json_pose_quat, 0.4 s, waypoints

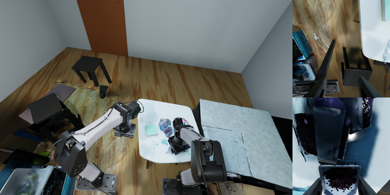R 205 -208 14, -1 0 -100, -91 -42 1, 54. L 214 90 151, -1 1 -100, -9 -100 0, 54. Camera -122 -19 881, 65 1 -76, 5 -100 3
{"right": {"position": [0.205, -0.208, 0.014], "rotation": [0.002, 0.843, -0.538, -0.007], "gripper": 0.054}, "left": {"position": [0.214, 0.090, 0.151], "rotation": [0.002, -0.999, 0.044, 0.004], "gripper": 0.054}}

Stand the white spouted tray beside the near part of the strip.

{"right": {"position": [0.206, -0.208, 0.034], "rotation": [0.001, 0.843, -0.537, -0.006], "gripper": 0.051}, "left": {"position": [0.213, 0.090, 0.151], "rotation": [0.003, -0.999, 0.044, 0.005], "gripper": 0.055}}
